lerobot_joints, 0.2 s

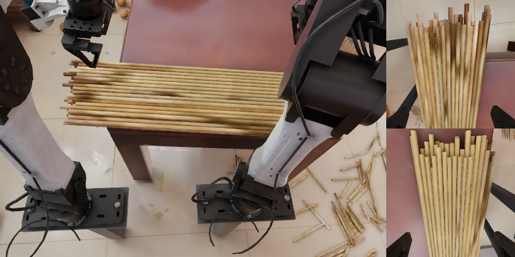R joints -23 94 86 -81 3 72, 264 -305 174, -1 -6 -100, -100 10 1, 94. L joints -12 99 91 -84 -4 -96, 302 128 173, -1 7 -100, 99 -10 -2, 93. Camera -124 -36 608, 46 -6 -89, -5 -100 4
{"right_j1.pos": -23.4, "right_j2.pos": 93.8, "right_j3.pos": 86.1, "right_j4.pos": -81.5, "right_j5.pos": 3.4, "right_j6.pos": 72.0, "right_grip.pos": 99, "left_j1.pos": -11.7, "left_j2.pos": 99.1, "left_j3.pos": 91.4, "left_j4.pos": -83.9, "left_j5.pos": -3.5, "left_j6.pos": -96.1, "left_grip.pos": 99}

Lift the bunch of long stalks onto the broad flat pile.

{"done": true}
